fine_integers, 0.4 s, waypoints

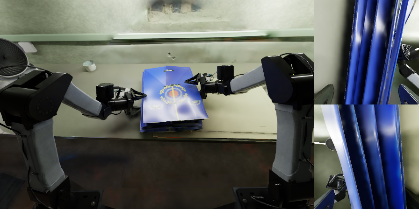R 487 -140 62, 32 89 -31, -10 -29 -95, 91. L 413 103 50, 38 -86 -33, 14 -30 94, 89. Camera -50 10 554, 66 3 -75, -1 -100 -5
48744,-14031,6170,-18632,3195,-2429,9119,41339,10295,4961,18746,4006,2818,8905

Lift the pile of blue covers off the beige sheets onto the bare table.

48744,-14031,6170,-18632,3195,-2429,9220,41799,8882,5506,18495,3894,2974,8977
